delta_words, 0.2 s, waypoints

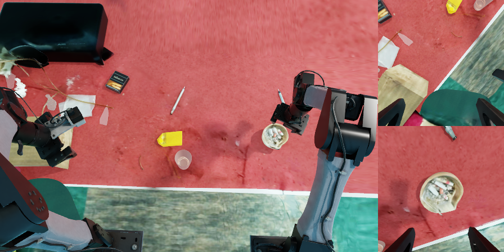R 349 948 355, 1 100 0, 87 -1 -49, 70. L -355 757 234, 23 96 15, 57 -1 -82, 91. Camera 1105, 0 94 35, 100 0 0

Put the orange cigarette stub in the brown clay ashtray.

R left 10 up 46 near 18 tipnear 1 open 1 L right 0 tipaway 0 open 1
